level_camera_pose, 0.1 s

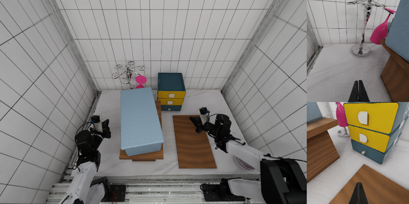R 236 650 411, -63 32 71, 76 9 64, 0. L -268 617 373, 17 19 97, 99 -5 -16, 0. Camera 793, 0 76 64, 100 0 0
R559662353437532571576509564000 L433654343517519597599495484000

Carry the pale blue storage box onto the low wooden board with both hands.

R548656350419527552556509582000 L437650338535517592594497465000
